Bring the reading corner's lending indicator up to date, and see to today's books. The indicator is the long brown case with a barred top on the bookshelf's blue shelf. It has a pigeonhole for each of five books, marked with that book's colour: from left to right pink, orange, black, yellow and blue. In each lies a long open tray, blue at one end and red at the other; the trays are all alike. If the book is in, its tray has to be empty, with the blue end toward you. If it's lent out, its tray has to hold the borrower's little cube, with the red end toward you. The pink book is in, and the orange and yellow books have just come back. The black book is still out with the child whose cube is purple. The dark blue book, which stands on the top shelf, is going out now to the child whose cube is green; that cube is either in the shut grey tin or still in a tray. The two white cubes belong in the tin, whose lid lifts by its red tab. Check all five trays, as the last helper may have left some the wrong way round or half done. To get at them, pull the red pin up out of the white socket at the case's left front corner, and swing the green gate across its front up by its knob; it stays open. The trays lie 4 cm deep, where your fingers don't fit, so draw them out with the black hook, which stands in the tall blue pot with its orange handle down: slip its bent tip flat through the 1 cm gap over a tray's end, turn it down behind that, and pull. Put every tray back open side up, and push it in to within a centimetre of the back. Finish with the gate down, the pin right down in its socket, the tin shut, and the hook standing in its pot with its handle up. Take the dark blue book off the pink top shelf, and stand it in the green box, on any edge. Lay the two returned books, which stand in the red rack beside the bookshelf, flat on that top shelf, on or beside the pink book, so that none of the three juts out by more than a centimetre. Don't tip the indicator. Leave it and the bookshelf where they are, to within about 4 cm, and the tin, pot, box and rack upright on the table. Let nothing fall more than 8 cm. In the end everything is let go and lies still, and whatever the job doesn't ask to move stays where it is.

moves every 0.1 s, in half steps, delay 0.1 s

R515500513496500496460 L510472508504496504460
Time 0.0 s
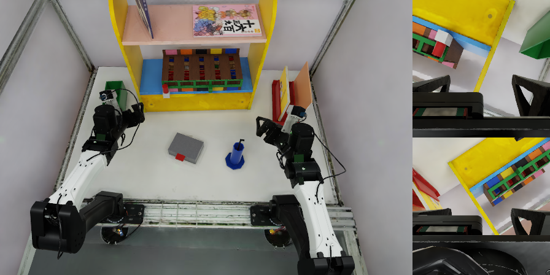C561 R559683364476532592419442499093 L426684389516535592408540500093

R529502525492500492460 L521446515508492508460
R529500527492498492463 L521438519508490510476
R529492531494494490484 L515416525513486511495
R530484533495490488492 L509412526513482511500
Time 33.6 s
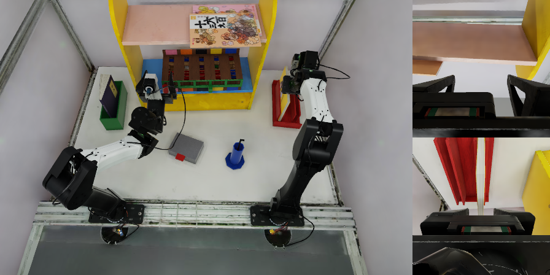C561 R592694416507579561401498513038 L459647394506464593400501507079

R498500506
R496496506
R496498506
R496498506
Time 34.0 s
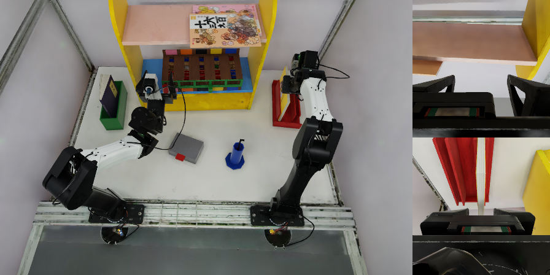C561 R592695417507579561401498514038 L459647394506464593400501507079

R496500504
R496500504
R496500504
R496500504
R496500504
R496500504
R498500504
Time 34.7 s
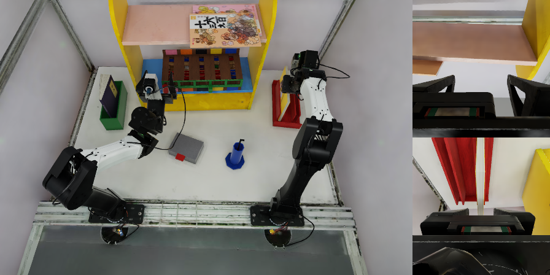C561 R592694418506579562401497513038 L459647394507464593400501507079

hold
hold
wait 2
L528492505506498498500
L556482509510498498500
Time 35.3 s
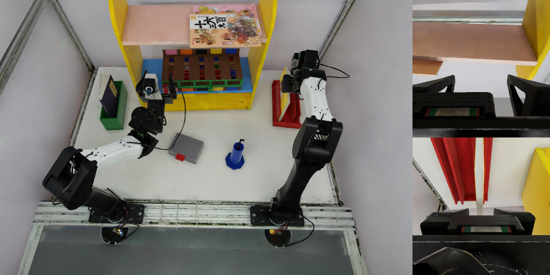C561 R592694418506578562401497513038 L460647393507464593400501508079

L553486512508496500500
L553492514506492502500
L551490514506488502500
L561484517508486502500
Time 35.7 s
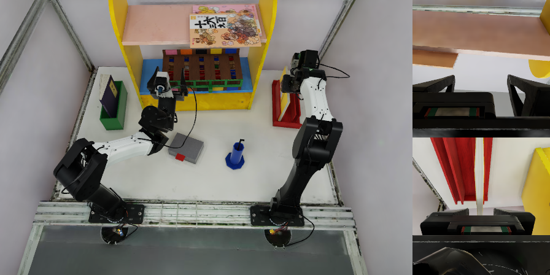C561 R592695418506578562401497513038 L470643394509458590401502510079

L571490517508486504500
L569492519508486504500
L559496519506486504500
L561496519506486504500
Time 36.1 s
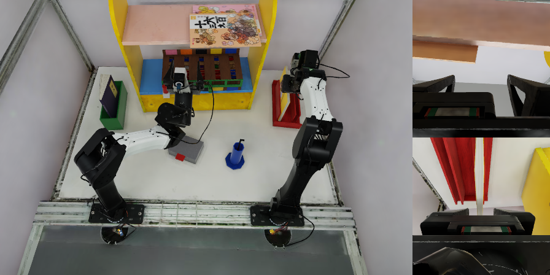C561 R592695418506578562401497513038 L482638395507451587400503509079

L565496519506486504500
L553504518504486506500
L559508519502488508500
L563508521502486508500
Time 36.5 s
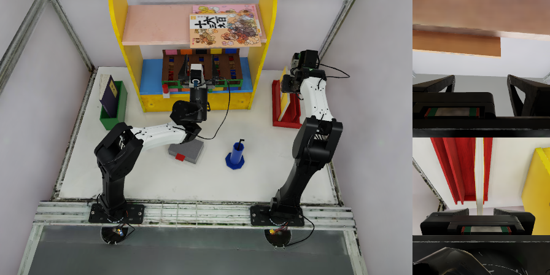C561 R592695418506578562401497513038 L494633396503444583400504507079

L573502523504488506500
L579508522502488508500
L577516524501488512500
L573518527499488512500
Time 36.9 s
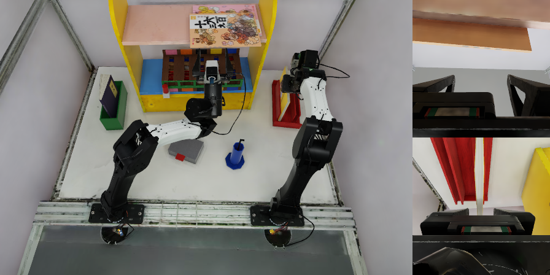C561 R592695418506578562401497513038 L505628397500438578400507505079

L562522535501488514500
L556526545501490514500
L541532558505492516500
L533536569507494518500
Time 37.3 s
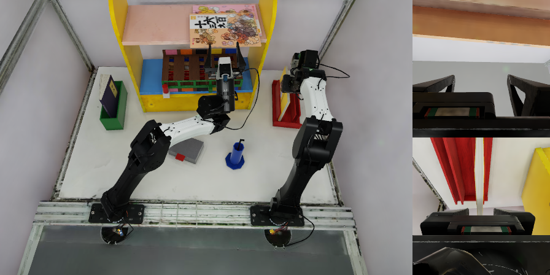C561 R592695418506578562401497513038 L512624398495433574400509502079

L522544583501494522500
L514548591497494520500
L514552591493496520500
L518554589491500518500
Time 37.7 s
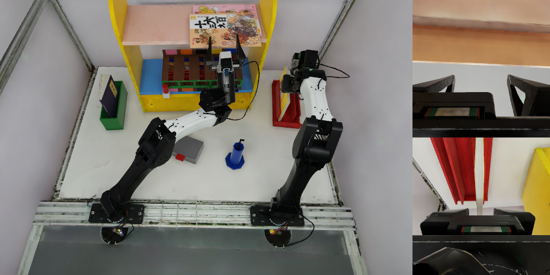C561 R592695418506578562401497513038 L512624405493428569400509500079

L522558585489502519500
L524562583487502517500
L525564575485502517500
L525568571483500519500
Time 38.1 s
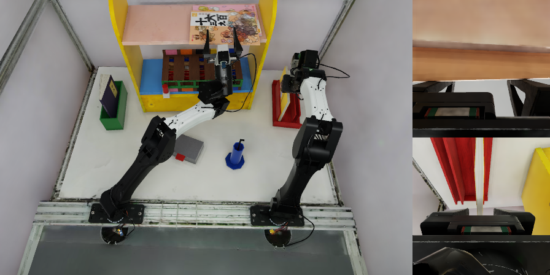C561 R592695418506578562401497513038 L510623413493425566400509500079

L527570561481500519500
L527570555481500519500
L522570545481498517500
L520570537481498517500
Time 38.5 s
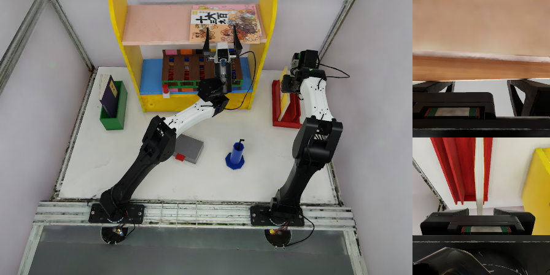C561 R592695418506578562401497513038 L510623415494425566400509501079

L513572525479498517500
L502560508481498515500
L485532485484498509500
L474510465488496503500
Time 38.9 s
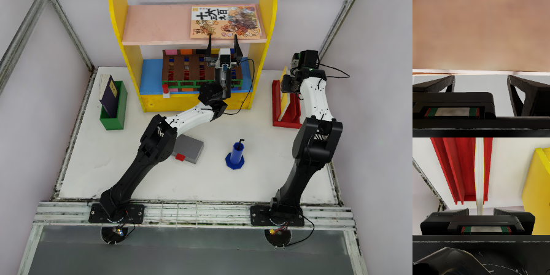C561 R592695418506578562401497513038 L513632416500430571400501501079

L466504456488496499500
L464504448488496497500
L460518454482496499467
L454528464476496499467
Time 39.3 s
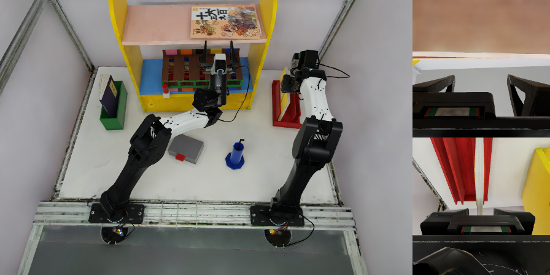C561 R592695418506578562401497513038 L508632409501433574400500502071

L447546482466496500482
L444558493460498500500
L438572499450498498500
L436586503444500501500
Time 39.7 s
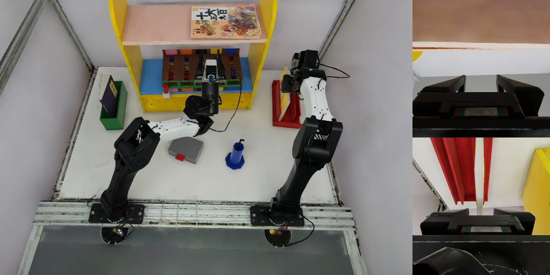C561 R592695418506578562401497513038 L501635403502443582400500502046

L452572508456498500500
L450578510454498502500
L447592512450498504500
L455592512454496506500
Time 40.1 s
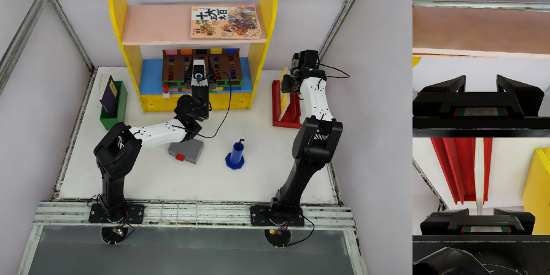C561 R592695418506578562401497513038 L493640401503460591400503504046

L450582508456496504500
L454580506458496504500
L452586506458496508500
L460572508466494506500
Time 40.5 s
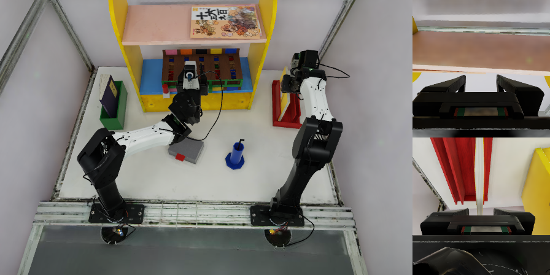C561 R592695418506578562401497513038 L488645401504474596400503505046

L466566506470494505500
L468566503472496507500
L466564502474494507500
L466554502476496507500
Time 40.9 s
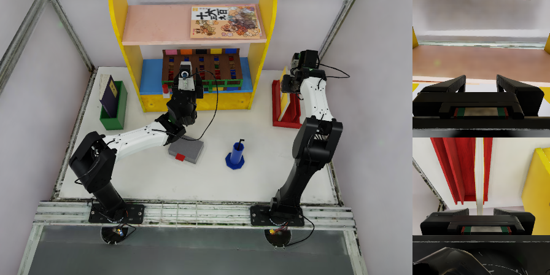C561 R592695418506578562401497513038 L484651402504487599400503505046

L470548501480496505500
L472548501480496505500
L472550501480496505500
L474548501482498505500
